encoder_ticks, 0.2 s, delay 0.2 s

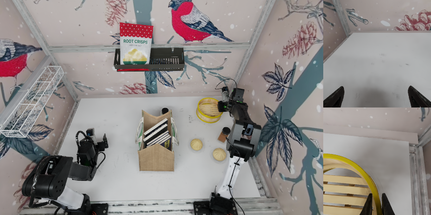R joints -19 124 101 -24 -17 -19, 561 -448 106, 69 8 -72, 11 -99 -1, 12. L joints -5 90 12 62 -13 1, 363 318 88, 95 17 -28, 15 -99 -8, 93. Camera -121 -58 912, 64 -1 -77, -2 -100 -1
1832,3463,3196,1770,1850,1834,12,1991,3075,2188,2757,1899,2054,93

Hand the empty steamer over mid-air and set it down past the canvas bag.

1834,3442,3195,1751,1855,1837,0,1985,3049,2196,2705,1894,2051,93
